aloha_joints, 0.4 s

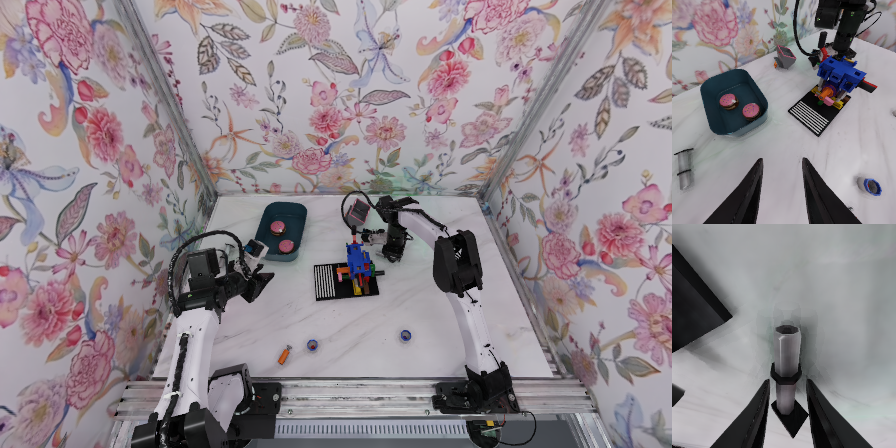R joints 21 142 121 -72 4 -47, 435 -143 20, -3 -9 -100, 93 -37 1, 37. L joints 14 55 40 -33 41 37, 272 258 189, 65 -51 -56, -62 -78 -2, 41. Camera -124 71 882, 63 -1 -77, 0 -100 1
[0.238, 0.955, 0.704, -0.584, 0.710, 0.646, 0.44, 0.374, 2.482, 2.116, -1.264, 0.076, -0.822, 0.39]

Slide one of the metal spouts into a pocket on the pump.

[0.238, 0.955, 0.704, -0.584, 0.710, 0.646, 0.45, 0.374, 2.482, 2.116, -1.269, 0.076, -0.818, 0.35]
